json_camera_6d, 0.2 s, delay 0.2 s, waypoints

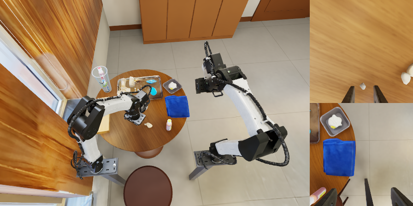R 244 -76 810, -2 7 100, 100 -7 2, 69. L -108 116 971, 2 53 85, 85 43 -29, 24. Camera 900, -3 -53 -85
{"right": {"position": [0.244, -0.076, 0.810], "rotation": [-0.074, -0.995, 0.071, 0.997, -0.073, 0.021], "gripper": 0.069}, "left": {"position": [-0.108, 0.116, 0.971], "rotation": [0.518, -0.733, 0.441, 0.855, 0.429, -0.292], "gripper": 0.024}}

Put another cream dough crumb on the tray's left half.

{"right": {"position": [0.244, -0.076, 0.809], "rotation": [-0.075, -0.995, 0.071, 0.997, -0.073, 0.024], "gripper": 0.069}, "left": {"position": [-0.108, 0.116, 0.974], "rotation": [0.521, -0.729, 0.445, 0.853, 0.430, -0.295], "gripper": 0.022}}
